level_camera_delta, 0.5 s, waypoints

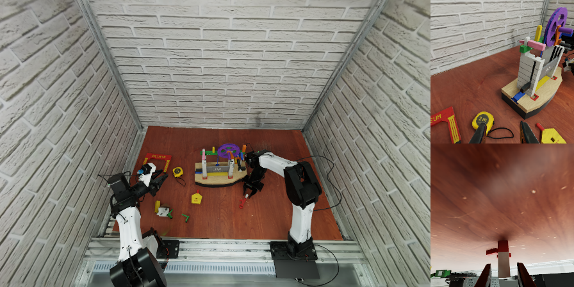R 183 878 351, -27 87 -42, 84 -1 -55, 26. L -227 705 376, 63 22 74, 76 -1 -65, 34. Camera 915, 1 79 62, 100 -2 0

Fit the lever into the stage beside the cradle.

R500500500500500500474 L500500500500500500499
